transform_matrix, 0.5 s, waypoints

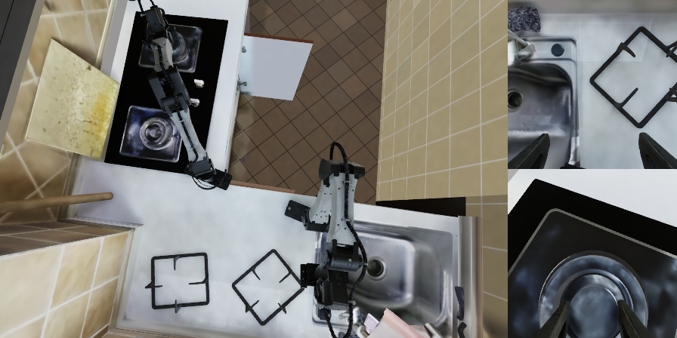R -484 -632 80, -50 -42 -76, -64 77 0, 45. L 201 285 214, 47 14 -87, 27 -96 0, 83. Camera 53 3 1070, -14 -6 -99, -38 92 0
right matrix: -0.583 -0.640 -0.500 -0.484 -0.486 0.768 -0.416 -0.632 0.651 0.001 -0.759 0.080; gripper: 0.045
left matrix: 0.839 0.270 0.471 0.201 0.234 -0.963 0.135 0.285 0.490 -0.003 -0.871 0.214; gripper: 0.083

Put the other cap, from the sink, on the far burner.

right matrix: -0.600 -0.640 -0.480 -0.482 -0.498 0.768 -0.402 -0.630 0.626 -0.002 -0.780 0.064; gripper: 0.000
left matrix: 0.840 0.270 0.471 0.201 0.234 -0.963 0.135 0.285 0.490 -0.003 -0.872 0.214; gripper: 0.084
